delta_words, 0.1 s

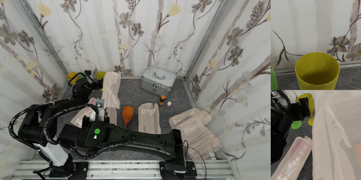R -169 481 252, -15 44 88, 96 28 2, 4. L -288 590 587, 14 19 97, 99 0 -14, 93. Camera 797, 0 78 63, 100 0 0

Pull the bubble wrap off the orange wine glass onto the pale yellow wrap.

R right 2 up 6 away 1 tipaway 1 tipleft 1 close 4 L down 1 tipaway 0 open 1
